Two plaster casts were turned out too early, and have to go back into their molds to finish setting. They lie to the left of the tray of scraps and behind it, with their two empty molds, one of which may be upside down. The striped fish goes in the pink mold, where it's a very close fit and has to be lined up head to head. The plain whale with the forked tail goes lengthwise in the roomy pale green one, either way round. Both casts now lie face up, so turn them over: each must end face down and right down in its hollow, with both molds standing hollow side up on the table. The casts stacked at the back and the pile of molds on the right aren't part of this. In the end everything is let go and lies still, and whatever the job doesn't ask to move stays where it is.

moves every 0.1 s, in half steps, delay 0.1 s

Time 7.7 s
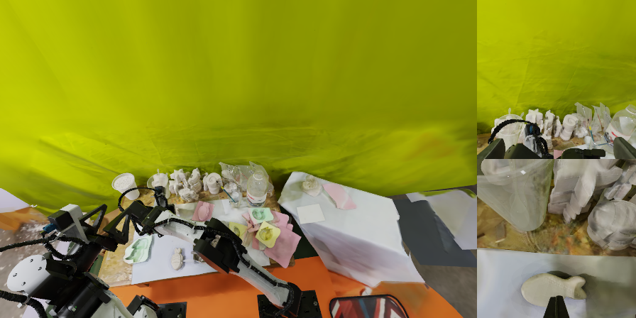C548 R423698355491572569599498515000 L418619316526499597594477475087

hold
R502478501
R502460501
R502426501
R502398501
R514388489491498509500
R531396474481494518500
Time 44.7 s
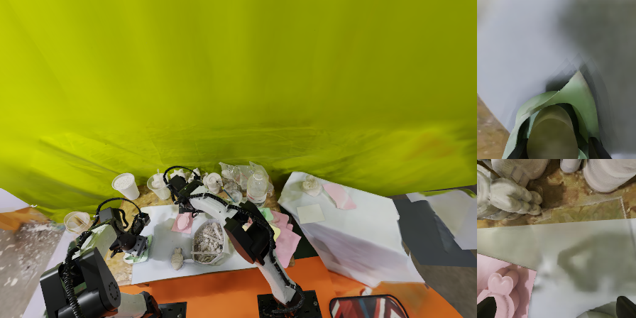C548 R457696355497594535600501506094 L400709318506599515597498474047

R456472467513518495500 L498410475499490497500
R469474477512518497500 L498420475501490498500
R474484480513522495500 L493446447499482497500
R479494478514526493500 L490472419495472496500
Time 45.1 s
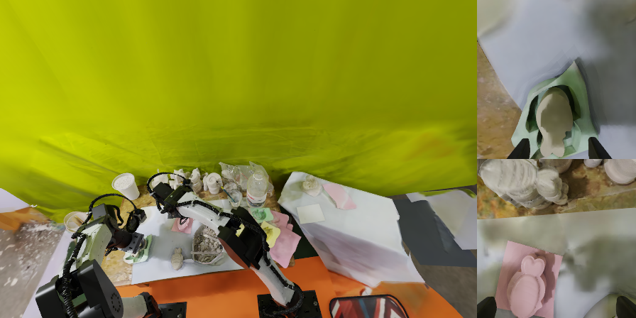C548 R448692349497591541600501504094 L399699318505598518597500477047

R483498484511524494500 L492484420494472495500
R478508479511522494494 L496490420494474495500
R484514482511520494494 L499494429494478495500
R488516488511520494495 L498496431495478496500
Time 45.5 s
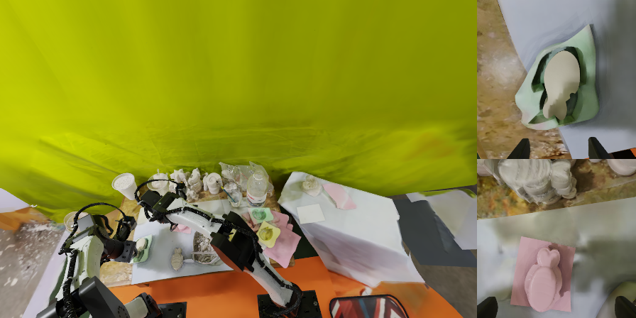C548 R442692346501589546600500496090 L396697308503598518600499491047

R492518488511518494500 L502496442495484496500
R495514491509516495500 L502496451497488497500
R496510494508514497500 L504496456495490496500
R499508497508514497500 L506496461497494497500
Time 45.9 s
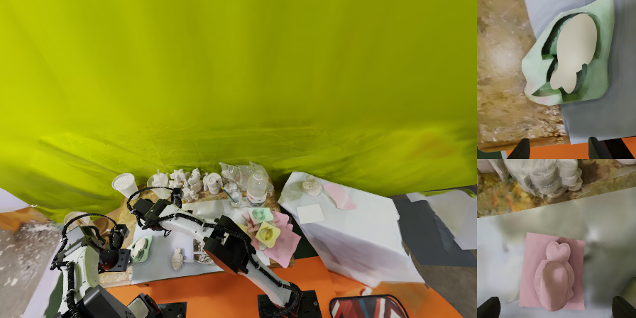C548 R439695343505587549600500491087 L395697301501598518600498502047

R503506499506512496500 L509494469496496498500
R503508499506510496500 L509496471
R502508496504510495500 L507496470497496497500
R500510496504508495500 L504496467497496497500
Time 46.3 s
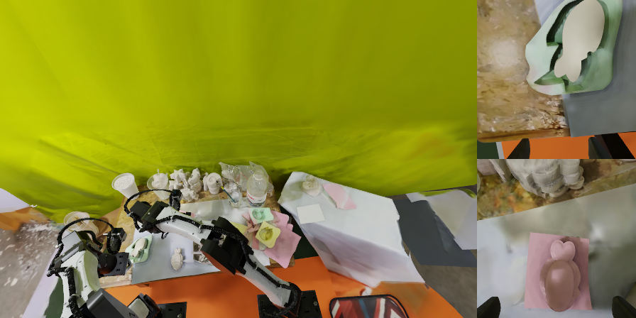C548 R438696343506586551599501488087 L394697298500598518600498506047

R498510495504508495500 L508496468497496497500
R504508495505508494500 L511494476
R507506499504506495500 L513496482
R511504500502506495500 L511496485
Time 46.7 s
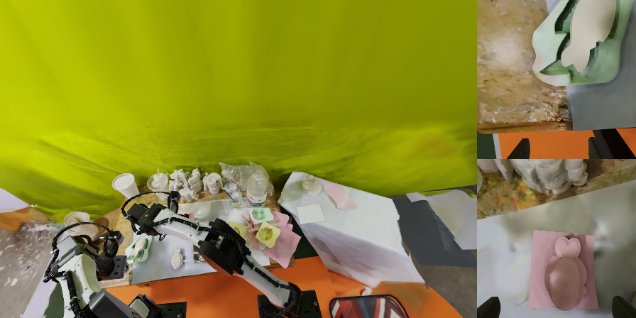C548 R436697342507585552599501486087 L393697295500598518600498509047

R511502500502506495500 L511496485
R511502500502506495500 L511496485
R511502500502504495500 L511496485
R511504500502504495500 L511496485
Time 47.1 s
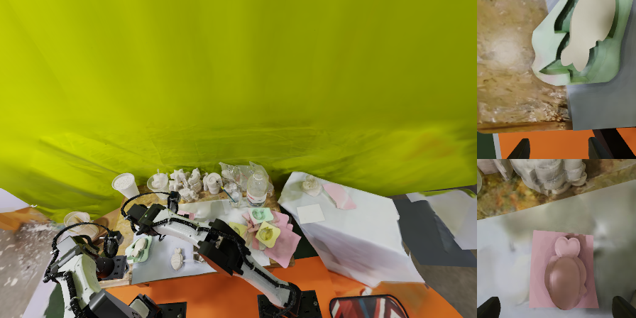C548 R436697342507585552599501485087 L393697295500598518600498509047

R511504500502504495500 L511496485
R511504500502504495500 L511496485
R511504500502504495500 L509496489
R511504500502504495500 L508498492
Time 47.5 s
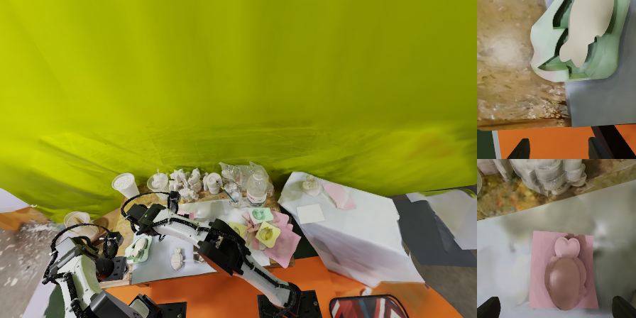C548 R436697342507585553599501485087 L394696294500598517600498509047

R509506500501504494500 L506500496
R507506499
R503504497
hold
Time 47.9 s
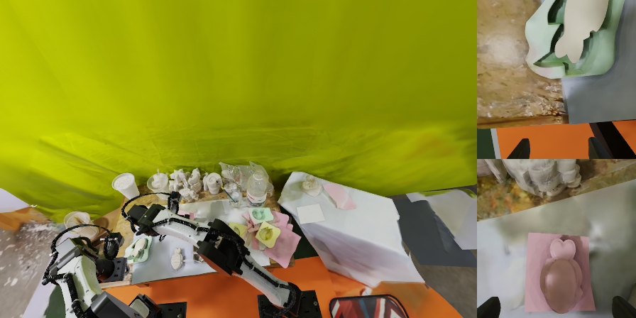C548 R437697342510584553599499484087 L395696294501599517600497508047

hold
hold
R499496502
hold
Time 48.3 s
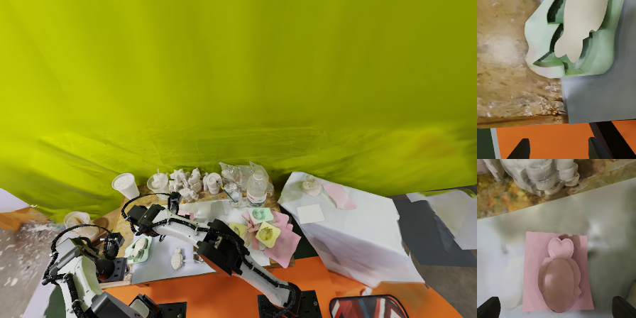C548 R437697342510584553599498484087 L395696293501599517600497508047

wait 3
R501510503501500503500
R501522507504498506500
R501538512505498509500
R499540517505498513500
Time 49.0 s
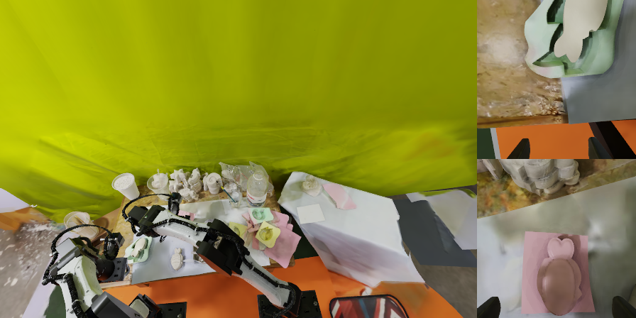C548 R438701342511584553599497483087 L395696293501599517600497508047

R490524526508498517500
R483512528509498519500
R485504528508498517500
R491504529505498513500
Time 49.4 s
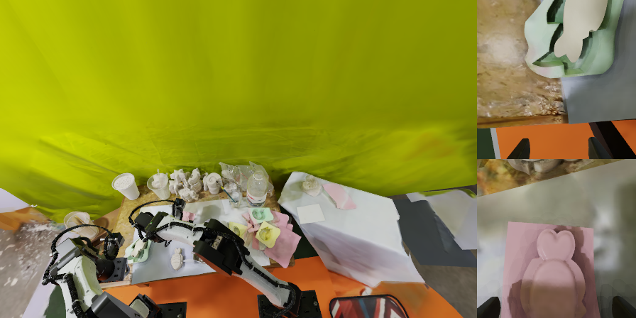C548 R439709341510584553599498484087 L395696293501599517600497508047

R497498527505498509500
R499494522503498508500
R502494516502498505495
R503496512501498503495
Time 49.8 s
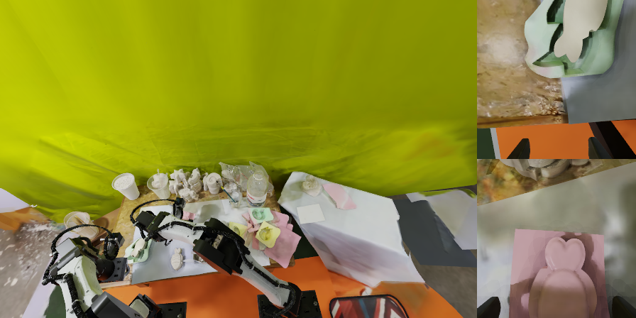C548 R438710343508584554599501484086 L395696293502599517600497508047

R503494512501498503490
R505494513501498503490
R503494512501498503490
R503494512501498503490
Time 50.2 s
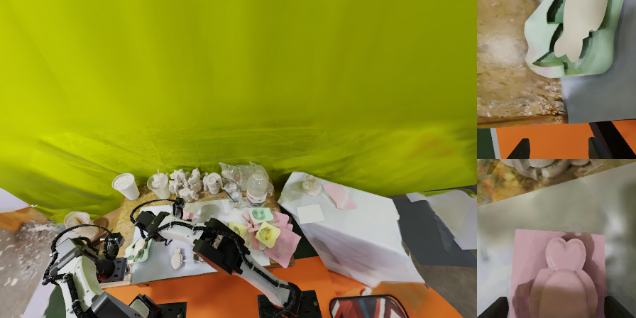C548 R438710343508583555599502484073 L395696293502599517600497508047

R503494512501498503490
R503494512501498503490
R503494512501498503490
R504494511501498503490
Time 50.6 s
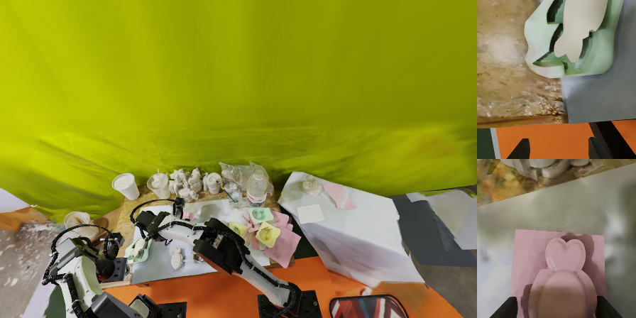C548 R438710344508583555599501484059 L395696293502599517600497508047

R503494508500498504490
R498490504500498504490
R497488503502500505490
R497488503502500505495
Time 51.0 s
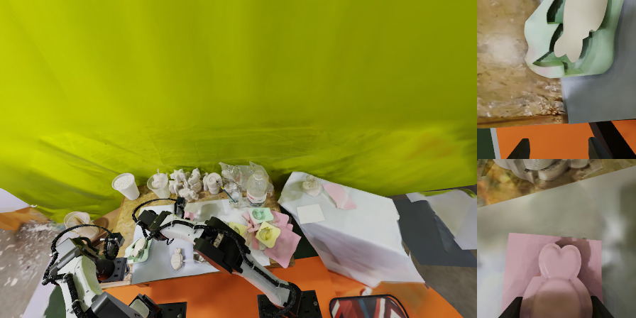C548 R439711345508583555599501485051 L395696293502599517600497508047

R497488503502500505495
R497468501500500504495 L505494504501496494500
R498450499500500504505 L510488507500490489500
R499420497 L517480512501482478500
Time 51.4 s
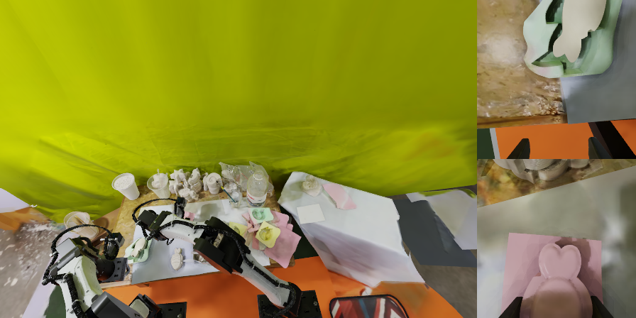C548 R439711345508583555599501485050 L396696293503599517600496509047

R497388497500502504500 L519470517500474471500
R498366486492502518500 L524458526502466461500
R501358474482502531500 L534454528501460452500
R508380458469502545500 L542450529502454446500
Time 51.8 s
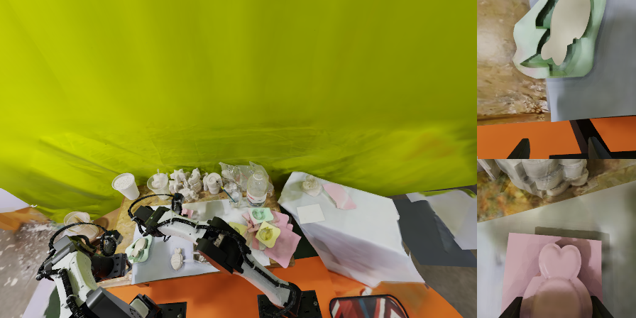C548 R438702345506584554599503485050 L398693295514597518597483518047

R508404449461502557500 L549448528500450441500
R506432442455502561500 L551444529500446436500
R490446439452502568500 L552442530501446435500
R472442439453502576500 L553440532500446432500
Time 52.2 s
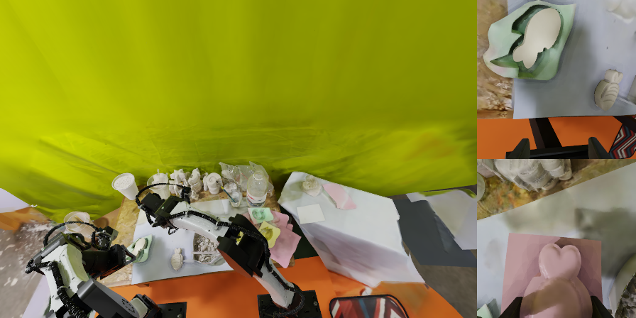C548 R443689339490591540596519481050 L404686299533591525583459537047

R468434440454502578500 L553438532500446432500
R462424442455500583500 L553436534500446432500
R460416443456500583500 L551434534500446432500
R460414443456500583500 L550432535500448430500
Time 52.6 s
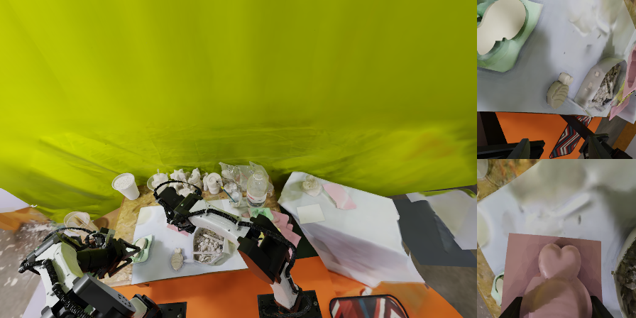C548 R445685332465591522587540471050 L411679303551578536557438554047

R460412443457498582500 L547430536500448430500
R459412445461496579500 L545432536500448430500
R461410450464496576500 L546434534500448432500
R461408454466494570500 L545438531499452434500
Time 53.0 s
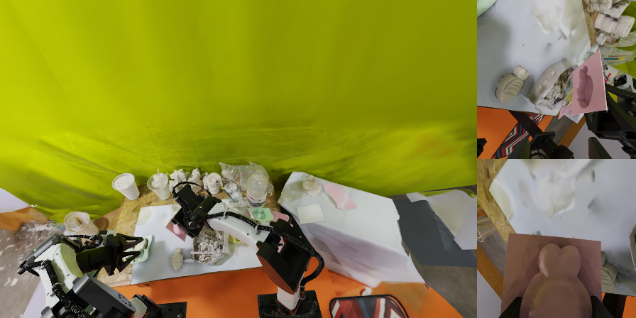C548 R445681326440580508571557458050 L418671308561561550523425563047

R465408456470494568500 L542440529499454438500
R467408461473494565500 L536444527499460443500
R473412462476494559500 L532450525499464447500
R473412466480492555500 L524458524501470454500
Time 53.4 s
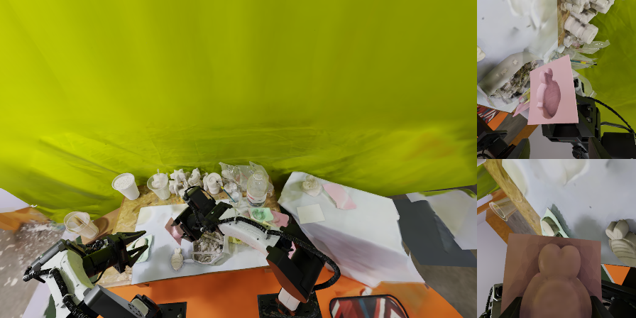C548 R443677321424565499556564448050 L423664311562545564489424564047

R476414470484492552500 L515466524501474463500
R480418471486490546500 L507474523502480470500
R484422473488490541500 L504478521503484477500
R484428477493490534500 L500482520504488482500
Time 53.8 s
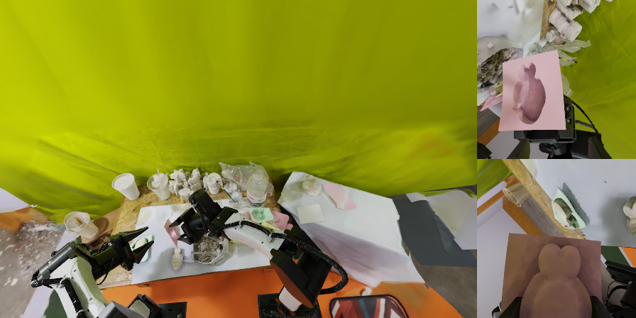C548 R442674319416554496546567441050 L427660313560536571470428562047

R487434481498490530500 L499484517504492486500
R488440482499490526500 L496486514505494489500
R491444481499490522500 L495490511503498493500
R493446482500490520500 L496492509504498495500
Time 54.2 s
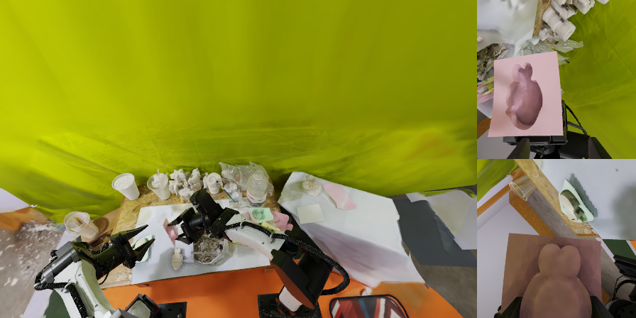C548 R441672319413549495542568440050 L427659314559533574463430561047

R493446482500490520500 L496494509
R493446482500490520500 L496494509
R493446482500490520500 L499494508
R493446482502488521500 L499492508
